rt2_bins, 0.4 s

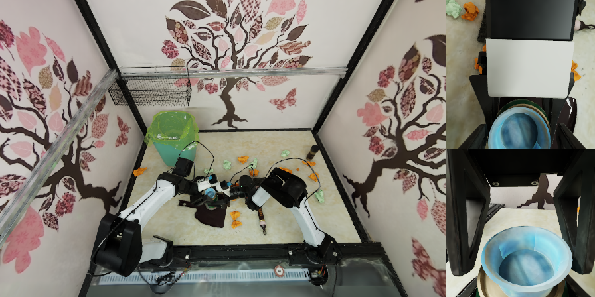R 229 124 90, -17 99 -3, 99 17 1, 64. L 231 124 132, 11 -65 -76, -99 -16 0, 65. Camera -125 56 888, 63 0 -77, -2 -100 -1

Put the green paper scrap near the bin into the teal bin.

0 128 128 128 128 129 129 0 141 153 158 147 136 120 73
